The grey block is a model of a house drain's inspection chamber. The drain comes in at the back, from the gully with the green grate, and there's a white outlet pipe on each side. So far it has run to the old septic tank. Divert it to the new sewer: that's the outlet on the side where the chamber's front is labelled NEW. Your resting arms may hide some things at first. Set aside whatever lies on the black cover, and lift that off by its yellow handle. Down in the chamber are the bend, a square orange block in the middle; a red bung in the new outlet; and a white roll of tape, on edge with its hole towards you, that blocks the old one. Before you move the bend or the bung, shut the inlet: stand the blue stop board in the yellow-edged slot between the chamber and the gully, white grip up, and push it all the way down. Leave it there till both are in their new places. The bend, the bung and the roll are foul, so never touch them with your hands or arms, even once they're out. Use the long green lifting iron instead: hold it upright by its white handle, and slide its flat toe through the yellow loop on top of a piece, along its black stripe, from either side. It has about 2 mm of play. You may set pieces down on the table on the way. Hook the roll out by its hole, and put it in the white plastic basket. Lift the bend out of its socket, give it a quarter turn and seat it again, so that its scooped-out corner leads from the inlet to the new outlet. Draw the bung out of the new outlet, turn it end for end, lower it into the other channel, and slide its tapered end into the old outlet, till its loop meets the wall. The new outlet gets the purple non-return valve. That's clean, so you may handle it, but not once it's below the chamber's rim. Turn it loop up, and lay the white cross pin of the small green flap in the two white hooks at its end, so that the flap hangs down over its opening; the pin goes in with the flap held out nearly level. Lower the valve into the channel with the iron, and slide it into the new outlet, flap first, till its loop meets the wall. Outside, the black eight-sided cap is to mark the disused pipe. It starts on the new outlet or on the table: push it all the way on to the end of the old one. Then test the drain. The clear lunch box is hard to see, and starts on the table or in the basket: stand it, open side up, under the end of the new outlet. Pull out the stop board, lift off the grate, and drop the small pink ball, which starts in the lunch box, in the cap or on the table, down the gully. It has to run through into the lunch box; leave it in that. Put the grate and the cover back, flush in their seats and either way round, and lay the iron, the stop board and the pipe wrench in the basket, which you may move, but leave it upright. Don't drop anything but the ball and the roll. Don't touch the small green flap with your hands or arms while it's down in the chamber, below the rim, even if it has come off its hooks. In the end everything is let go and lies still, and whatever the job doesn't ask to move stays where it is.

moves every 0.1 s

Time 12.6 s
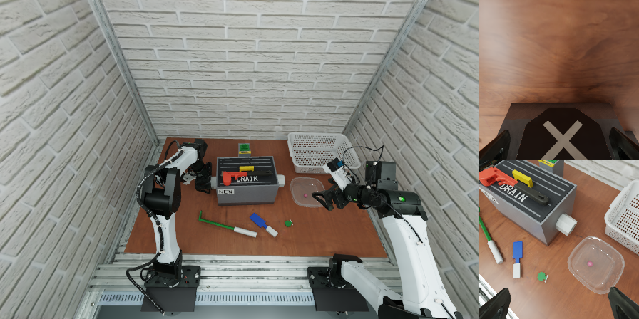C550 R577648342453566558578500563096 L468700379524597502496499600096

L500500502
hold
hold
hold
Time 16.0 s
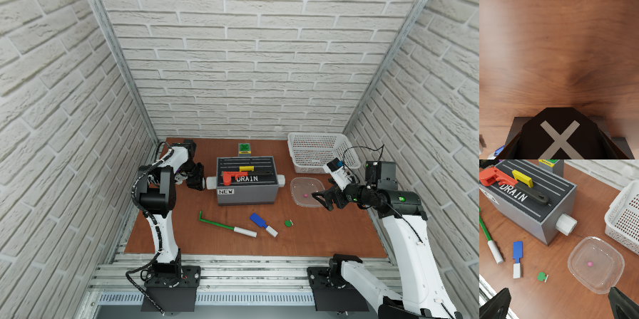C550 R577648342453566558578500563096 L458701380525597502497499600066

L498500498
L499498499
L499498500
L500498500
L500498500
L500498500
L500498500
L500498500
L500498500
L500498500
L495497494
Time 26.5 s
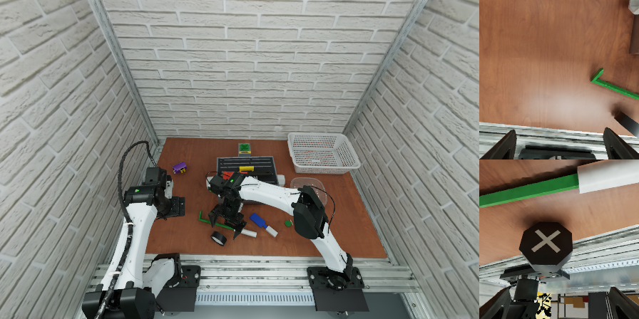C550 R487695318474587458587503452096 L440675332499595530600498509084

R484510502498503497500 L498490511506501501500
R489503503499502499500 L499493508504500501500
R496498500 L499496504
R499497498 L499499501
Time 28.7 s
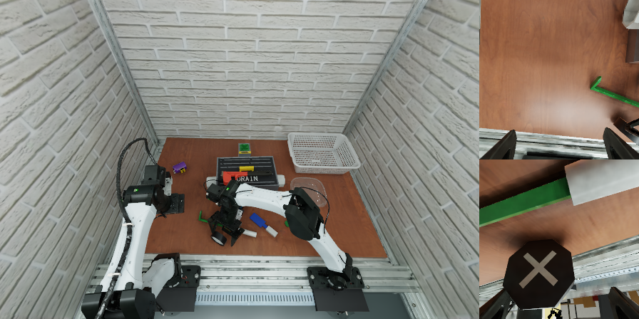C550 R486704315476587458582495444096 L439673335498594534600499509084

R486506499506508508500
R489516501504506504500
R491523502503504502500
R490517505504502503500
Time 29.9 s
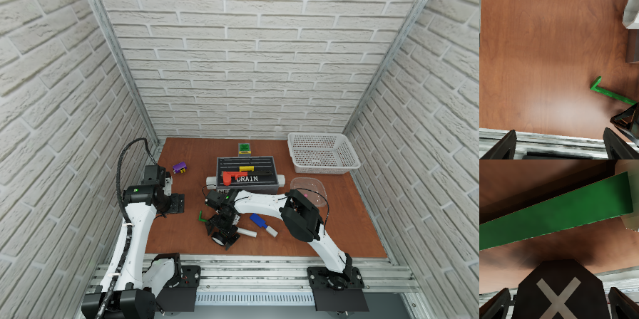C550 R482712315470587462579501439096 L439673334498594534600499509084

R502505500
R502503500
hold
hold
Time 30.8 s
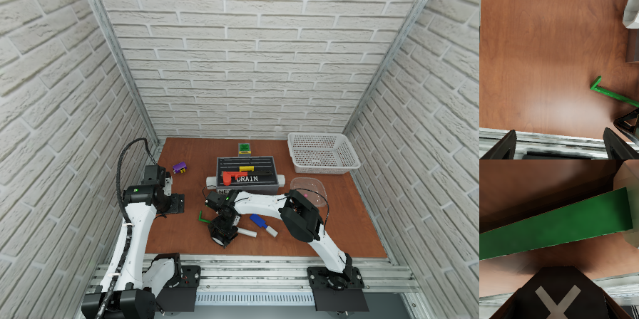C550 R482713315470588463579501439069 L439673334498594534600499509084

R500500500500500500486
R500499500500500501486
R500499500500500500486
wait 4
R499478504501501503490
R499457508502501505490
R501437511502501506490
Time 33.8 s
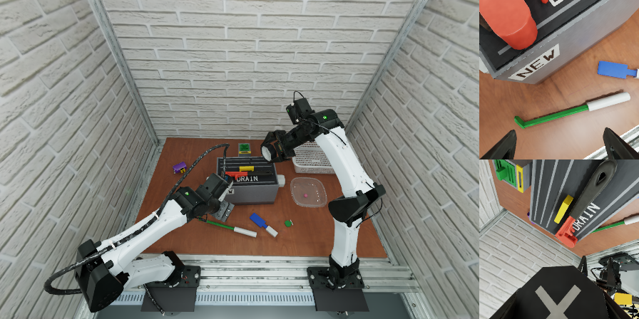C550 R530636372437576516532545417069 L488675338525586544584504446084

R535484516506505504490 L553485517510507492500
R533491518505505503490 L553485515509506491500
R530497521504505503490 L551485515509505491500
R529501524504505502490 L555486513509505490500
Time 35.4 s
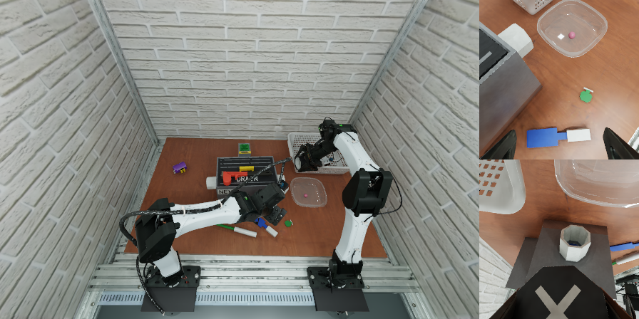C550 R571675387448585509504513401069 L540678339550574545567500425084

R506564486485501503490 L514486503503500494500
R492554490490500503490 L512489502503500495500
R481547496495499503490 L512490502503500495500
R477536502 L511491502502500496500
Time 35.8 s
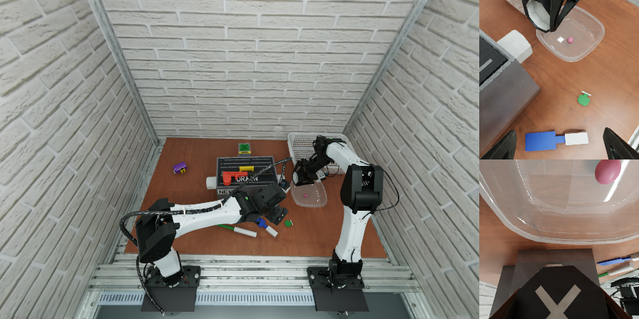C550 R571695382448585496504498400069 L542676339552572546567500425084

R474529505502500503490 L508493503502500497500
R480519507503501503490 L504496502
R486513508503502503490
R491506507502502503490
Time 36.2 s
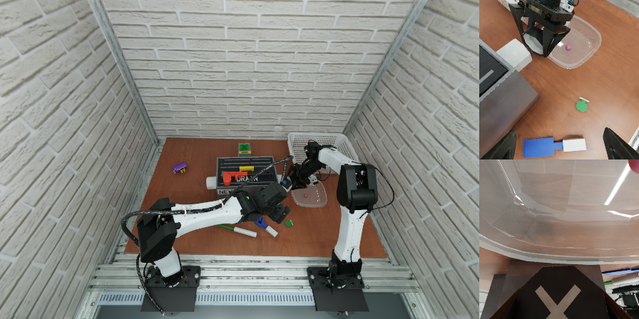C550 R565702382448585497505500400069 L544674339553570547567499426084

R494502506501502503490
R495500503500501503490
R496499502
R496499501
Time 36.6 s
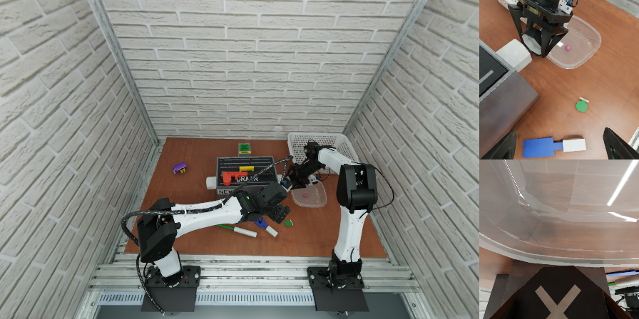C550 R565703383447585498504501400069 L544674339553570547567499426084

R496499501
R496499501
R497499501
R498499501
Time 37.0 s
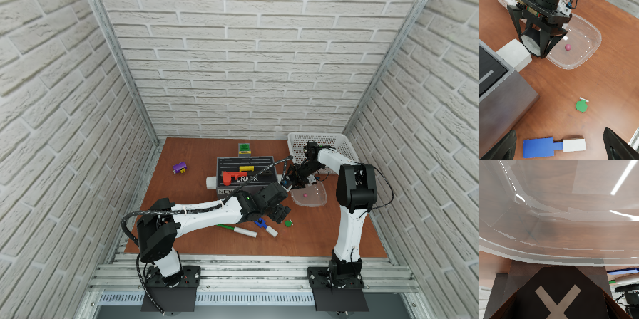C550 R564703383446584498504500400069 L544674339553570547567499426084

hold
hold
hold
hold
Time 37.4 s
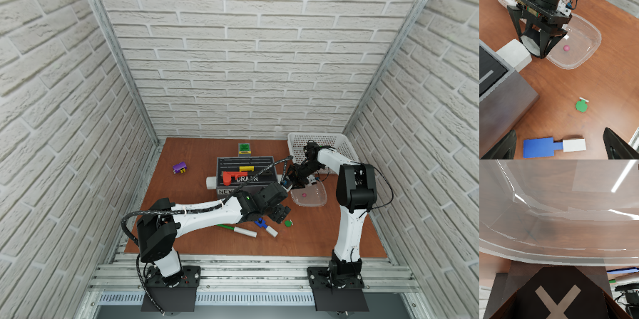C550 R564703383445584498504500400069 L544674339553570547567499426084

hold
hold
R500498501
R501498501
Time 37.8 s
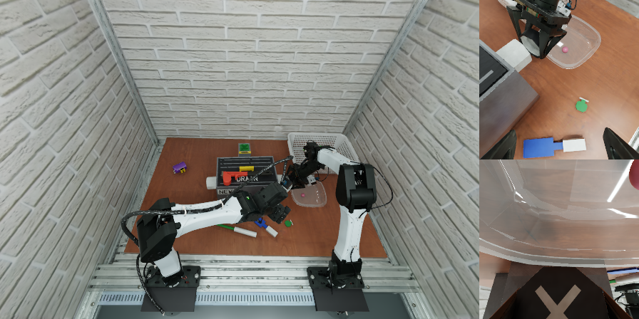C550 R564703383445584498504500400069 L544674339553570547567499426084

hold
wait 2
R497497502501503500490
R494494503501506500490
R491496504501507500490
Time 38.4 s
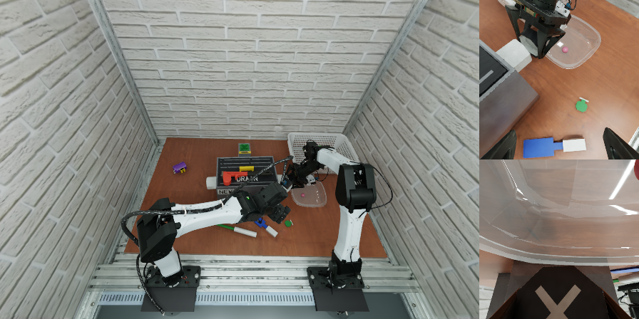C550 R563703384445584499501499400069 L544674339553570547567499426084

R490498503500507500490
R494499501500505500490
R498497500501504500490
R500497499
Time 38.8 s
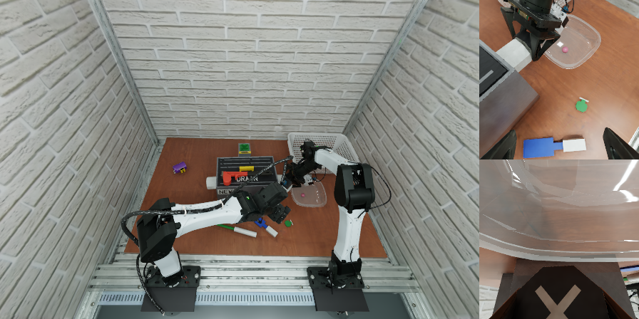C550 R561703385445584501497499400069 L544674339553570547567499426084

R501497497
R501496497
R501496497
R501494499
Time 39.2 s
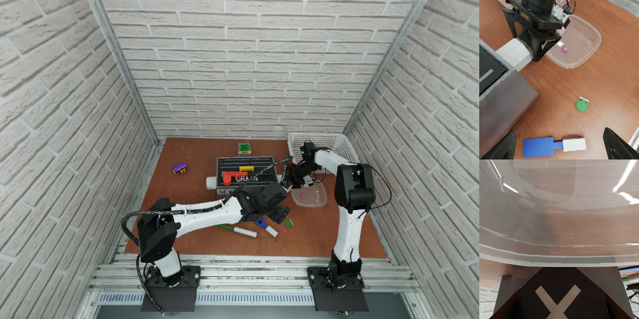C550 R561704384445584501496498400069 L543675339553570547567499426084

R501494500
R500496501
hold
R501502499
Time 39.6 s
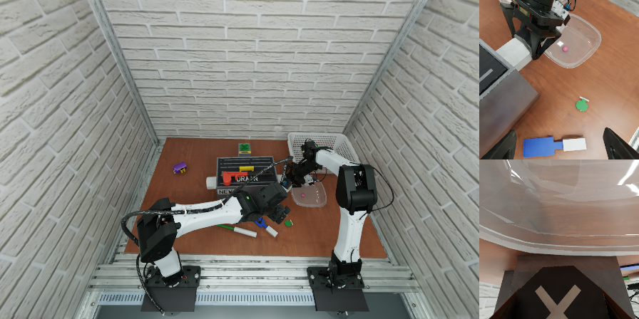C550 R561702385445583503496500400069 L543675339553571547567499426084

R501503499
R500502499
hold
hold
R504505501497497500490
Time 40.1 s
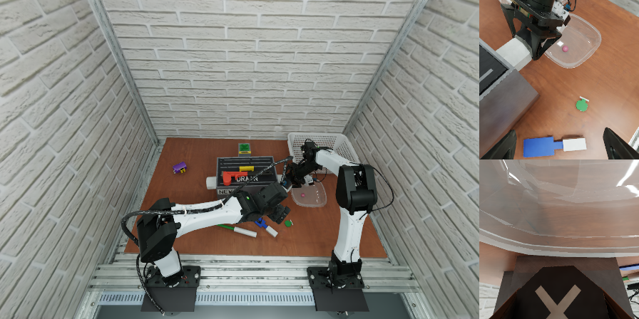C550 R561702384445583502496500400069 L543675339553571547567499426084

R508509503495495501490
R507506503497494502490
R504505501498493503490
R503504496498494503490
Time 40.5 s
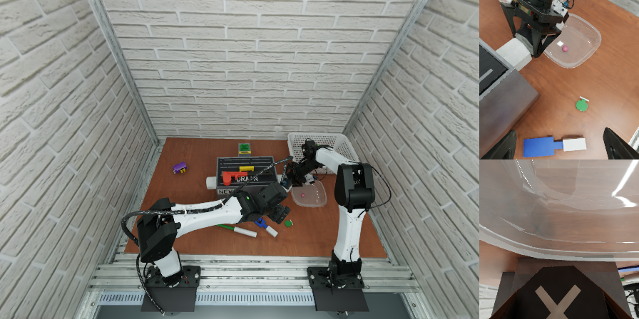C550 R562702385445584500500500400069 L543675339553571547567499426084

R500503498498496503490
R499503499498497503490
R500504500497498503490
R500504501497499503490
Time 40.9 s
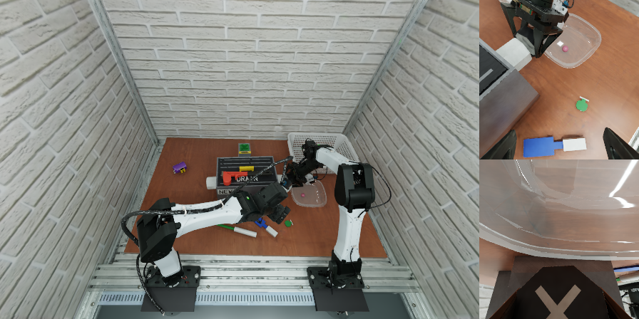C550 R562702385445583498503500400069 L543675339553571547567499426084

R500504501497499503490
R500504500498500502490
R499503499
hold
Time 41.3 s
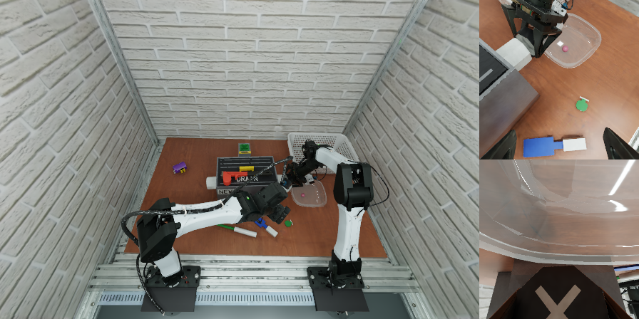C550 R562703385443582497503498400069 L543675339553571547567499426084

hold
hold
hold
R495500498500500500506
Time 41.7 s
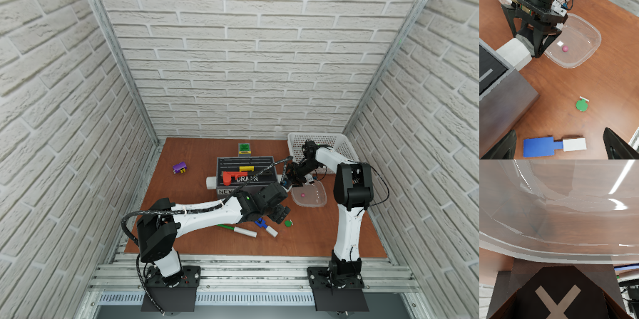C550 R562703385443582497503498400069 L543675339553571547567499426084

R490498496501501500500
R488501495500502499500
R487504495499503499500
R486500497500503499500
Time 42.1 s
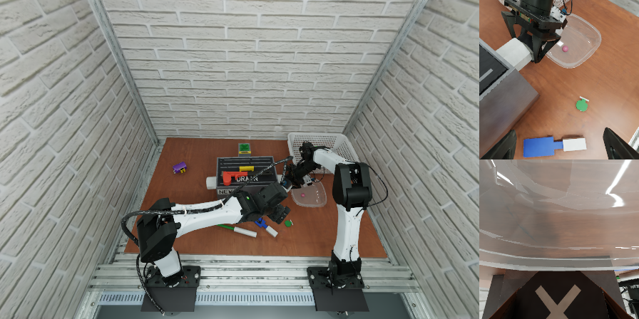C550 R560705384443582495502496400069 L543675339553571547567499426084

R488498500501503499500
R485496499
R482496498
R479494498
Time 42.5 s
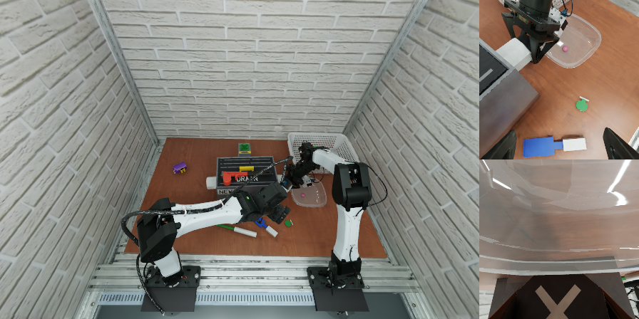C550 R559706384444583496498495400069 L543675339553571547567499426084

R474491497503499501500
R473489498503498502500
R473486499504497503500
R476485499504497504500
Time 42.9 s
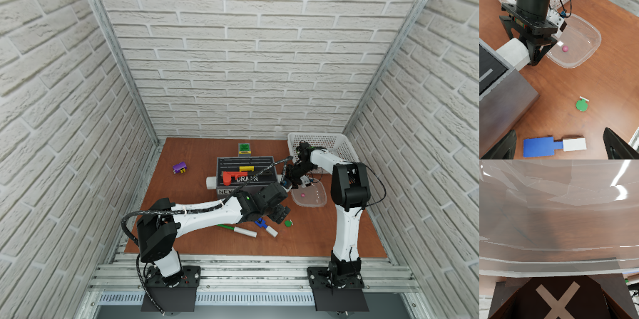C550 R558706384447584496497494400069 L543675339553571547567499426084

R477485500504498505500
R477485500504497505500
R477485500504497505500
R477485500504497505500
R477485500504497505500
R478485500504498505500
R478485500504498505500
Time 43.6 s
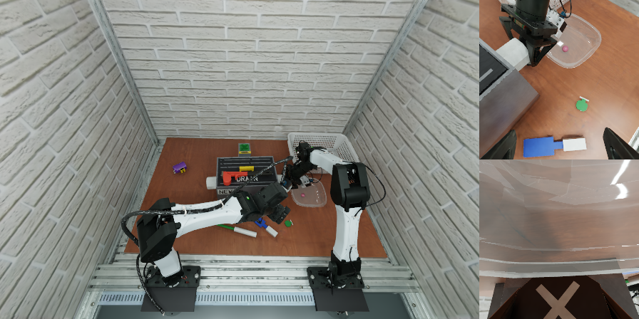C550 R558707384447585496497494400069 L543675339553571547567499426084

R478485501504497505500
R478484501504497505500
R478484501504497505500
R478484501504497506500
R479484501504498506500
R479484501504498506500
R478484501504498506500
R478484501504498506500
R500500500500500500500
hold
hold
hold
hold
R499500500
R500500500
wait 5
R497499500
R494497499
R491495500501500502500
R488493500
R485492500502499503500
R482490500502499504500
R478488500503499504500
R475486500503498505500
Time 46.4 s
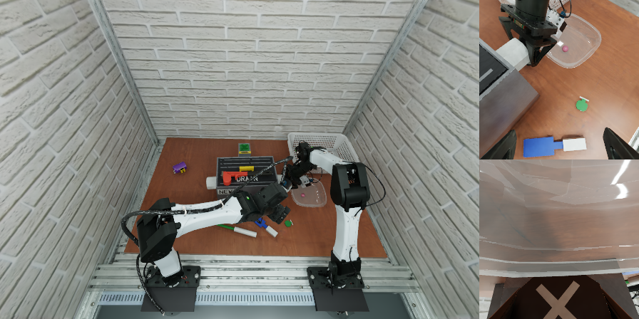C550 R558707384448585496497494400068 L543675339553571547567499426084

R473485500504498506500
R471484500504497507500
R471484500504498507500
R472484499503498507500
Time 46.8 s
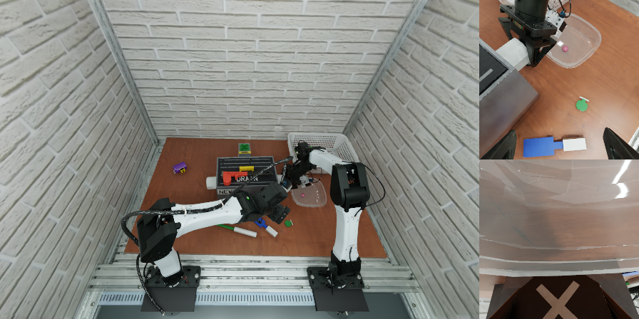C550 R557707384449586496497494400068 L543675339553571547567499426084

R472483499503498507500
R473483500503498508500
R474483500503498508500
R474483500503498508500
R474483500503498508500
R474483500503498508500
R474483500503498508500
R473483500503498508500
R474483500503498508500
R474483500503498508500
R474483500503498508500
R474483500503498508500
R474483500503498508500
R474483500503498508500
R474483500503499508500
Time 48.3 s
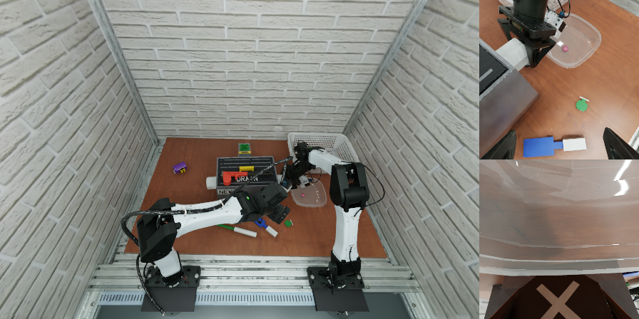C550 R557707384449586496498494400068 L543675339553571547567499426084

R500500500500500500500
hold
hold
R498499501
R499499501
R500500500
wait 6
R497499500
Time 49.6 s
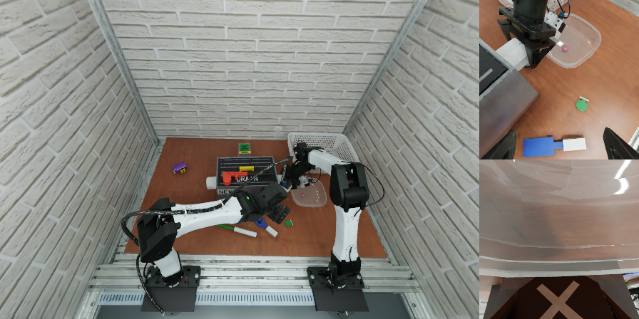C550 R556707384449586496498494400068 L543675339553571547567499426084

R495496500500500501500
R492494501501500502500
R488492501501500503500
R485490501502500504500
R482488501502500505500
R479486500502500506500
R476484501502499506500
R474482501503499507500
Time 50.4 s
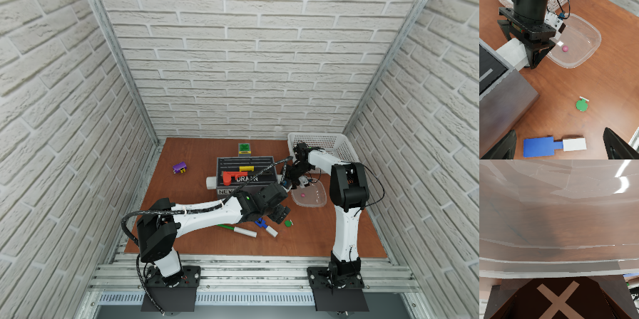C550 R555707383449586496498494400067 L543675339553571547567499426084

R472481501503498508500
R479482502503499506500
R491484505503501505506
R491484504503501505500
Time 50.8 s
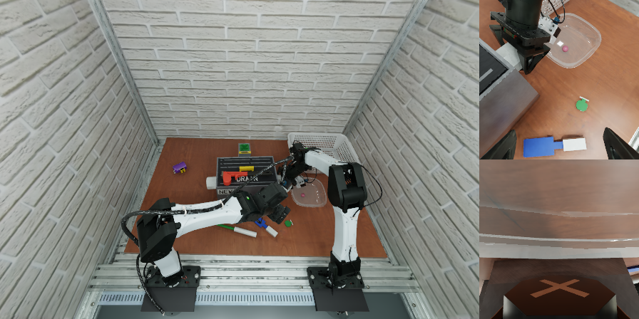C550 R551706383447585495500494400066 L543675339553571547567499426084

R491484504503501505500
R491484504503500505500
R491484503503500505500
R492485504503500505500
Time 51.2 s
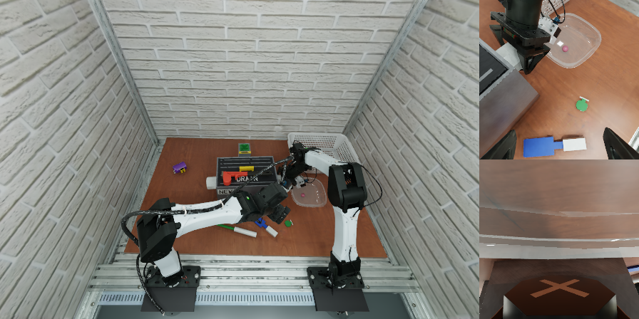C550 R551706383447585495499494400066 L543675339553571547567499426084

R492485504503500504500
R492485503503500504500
R492485503503500504500
R492486503503499504500
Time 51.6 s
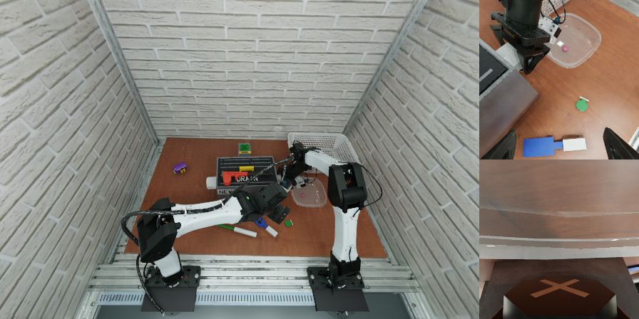C550 R551706383447585495499494400066 L543675339553571547567499426084

R492486503503499504500
R492486504503499504500
R493486504503499504500
R493486504503499504500
R493486503503499504500
R493486504503499504500
R493486503503499504500
R493487503503499504500
R493487503503499504500
R493487503503499504500
R493487503503499504520
R493487503503499504520
R502497503502500499512
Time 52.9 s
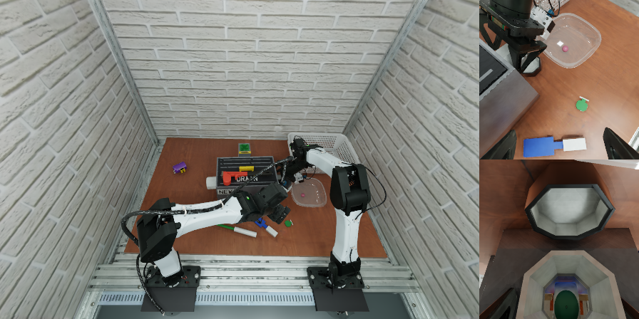C550 R548697385441581502501503400085 L543675339553571547567499426084

R506517497495502497500
R506526495492502496500
R506526495492502496500
R516525494491502496500
R527524492489503496500
R541521493490503496500
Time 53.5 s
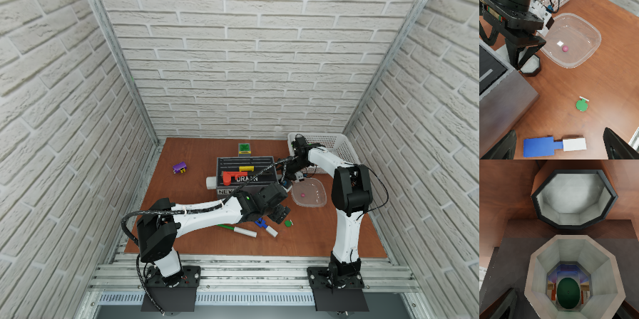C550 R547694385437578502501503400085 L543675339553571547567499426084

R555520494491502493500
R564531487491501484500
R571541481490499476500
R562548474492495468500
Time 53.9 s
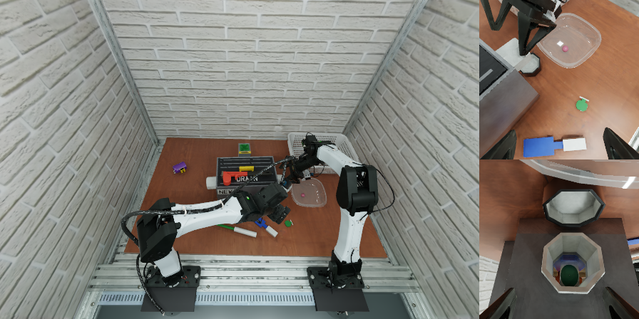C550 R556691386435576503500504400085 L543675339553571547567499426084

R556553471494492462500
R555554469496491458500
R558553469496491455500
R564551472497492453500
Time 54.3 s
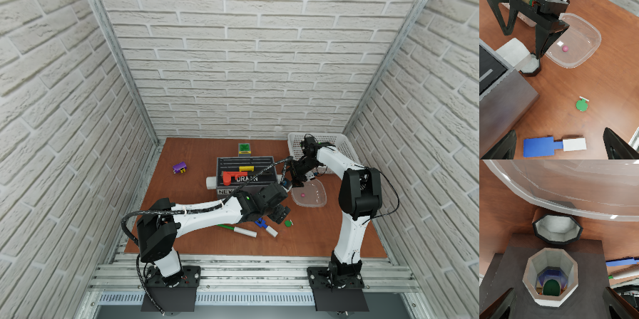C550 R559693380451587503510509401085 L543675339553571547567499426084

R569548476497492453500
R572545477497492452500
R573541477497492452500
R574537477497492451500
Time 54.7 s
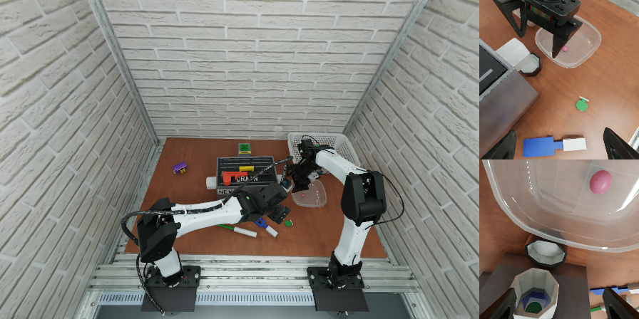C550 R566696376474596506520512403085 L543675339553571547567499426084

R575531478497492451500
R575525481498493451460
R576521483498493452460
R569518486498495457470
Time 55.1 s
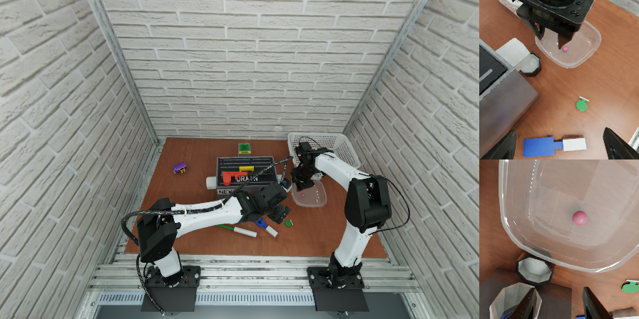C550 R573696373496599512530513406044 L543675339553571547567499426084

R562516490497497463490
R556518491495499468495
R552521490493500471500
R550524489492501473500
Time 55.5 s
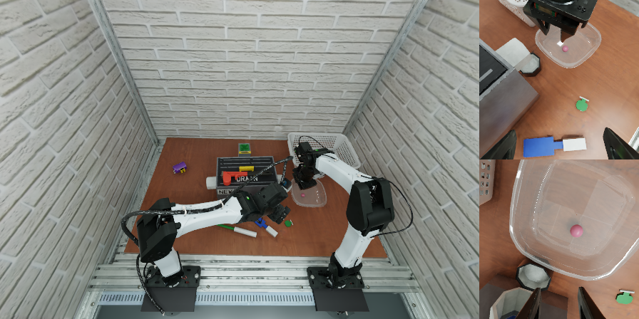C550 R575694374504599516533514407037 L543675339553571547567499426084

R548524489492501474500
R548524489491502475500
R548524488491502475500
R544521490492502477500
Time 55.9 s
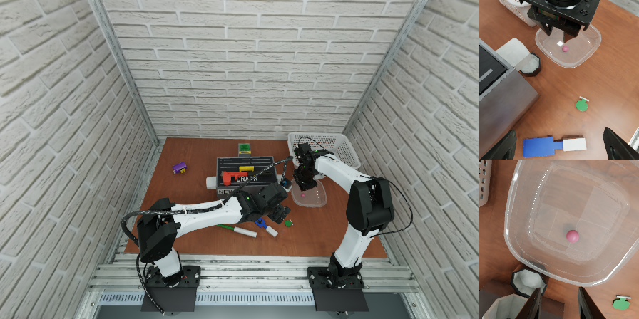C550 R578696372508599514535511407037 L543675339553571547567499426084

R540518493494502479500
R533510497496501481500
R526502500500501484500
R520496503502501487500
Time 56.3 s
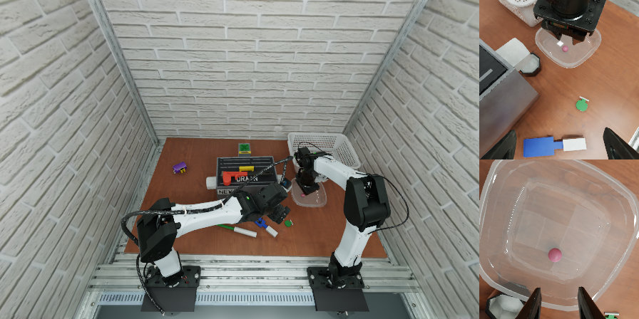C550 R583701370517598508535502406037 L543675339553571547567499426084

R517495503502501489500
R513496503502501491500
R510497503502501494500
R506497503502500496500
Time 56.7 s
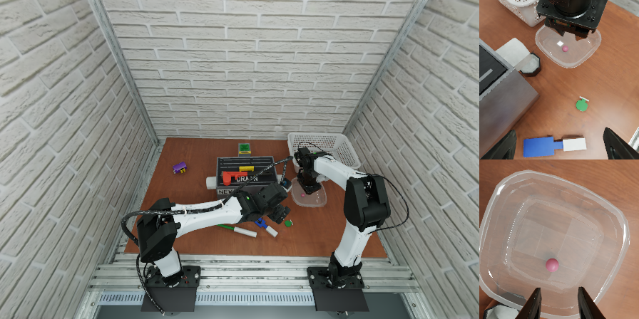C550 R586700371524597509535500406037 L543675339553571547567499426084

R503498502
R501499502
hold
hold
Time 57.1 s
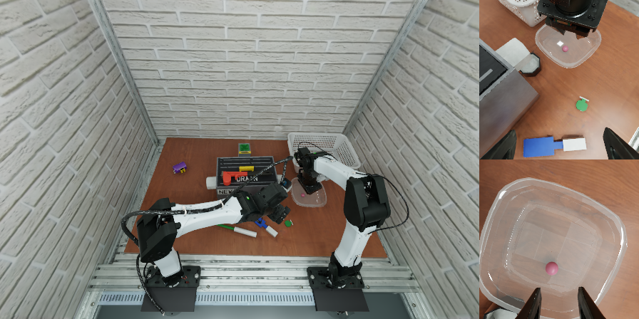C550 R587700371526596509535500406037 L543675339553571547567499426084

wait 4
R497506502
R495512502500501501500
R493523503
R491533503
